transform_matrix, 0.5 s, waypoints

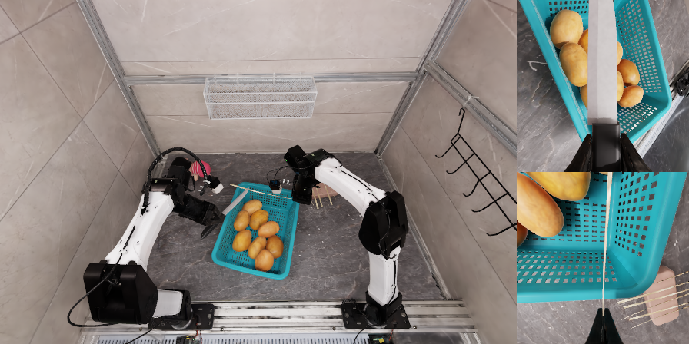R 361 -91 147, 13 6 -99, 98 -18 11, 1. L 250 194 205, 11 -59 -80, -52 -72 46, 24. Camera -133 54 883, 65 1 -76, 0 -100 -1
right matrix: 0.173 0.977 0.125 0.361 0.982 -0.181 0.061 -0.091 0.082 0.113 -0.990 0.147; gripper: 0.001
left matrix: 0.846 -0.522 0.111 0.250 -0.364 -0.717 -0.594 0.194 0.390 0.462 -0.797 0.205; gripper: 0.024

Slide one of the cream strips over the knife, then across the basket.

right matrix: 0.157 0.982 0.102 0.368 0.987 -0.158 0.008 -0.091 0.024 0.099 -0.995 0.126; gripper: 0.000
left matrix: 0.845 -0.522 0.112 0.250 -0.364 -0.717 -0.594 0.194 0.390 0.461 -0.797 0.205; gripper: 0.000
